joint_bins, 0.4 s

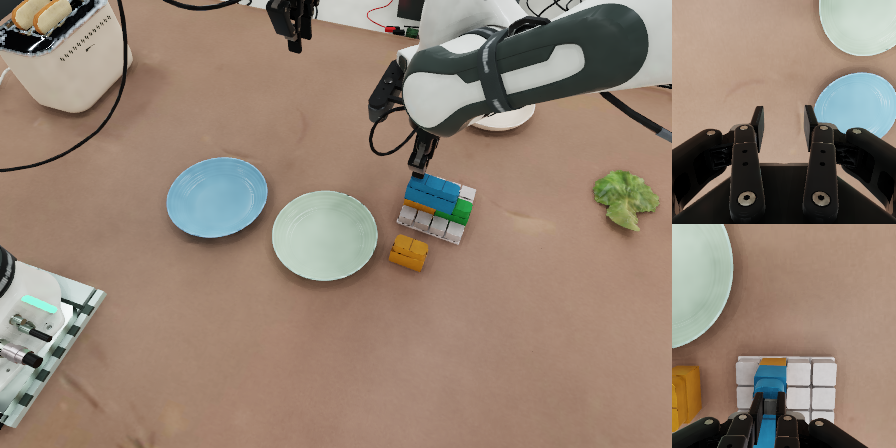R joints 43 27 4 -107 -4 134 -34, 438 -60 116, 0 0 -100, 99 -11 0, 15. L joints 2 9 -39 -108 5 115 56, 480 177 304, 0 0 -100, -100 9 0, 37. Camera -98 -70 719, 52 17 -84, 31 -95 0

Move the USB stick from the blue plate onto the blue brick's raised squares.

128 131 128 128 128 130 128 0 128 128 128 128 128 128 128 104
